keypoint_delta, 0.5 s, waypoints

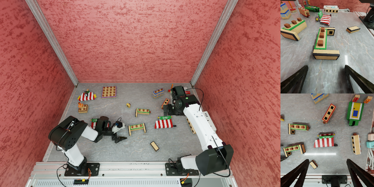R 217 694 411, 0 95 32, 100 0 1, 93. L -104 879 355, 87 46 17, 21 -3 -98, 92. Camera 893, 1 77 63, 100 -1 0

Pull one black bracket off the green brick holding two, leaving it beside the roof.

R500500501501501499501500499 L523501507503494493509486503
